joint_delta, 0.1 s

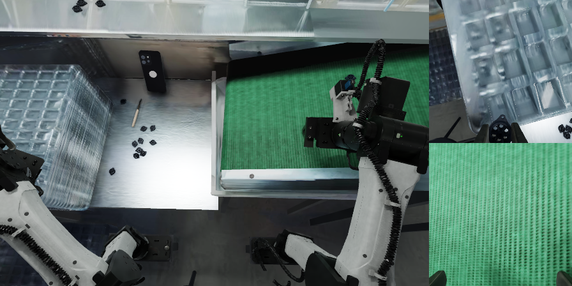R joints -14 76 98 -83 -7 -11, 276 -277 312, 49 0 -87, -1 -100 -1, 94. L joints 45 68 91 -83 -17 -26, 135 437 316, 13 55 -83, 97 -23 -1, 19. Camera 7 -5 843, 40 0 -92, 2 -100 1

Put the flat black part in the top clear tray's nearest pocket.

L501497495504500501488
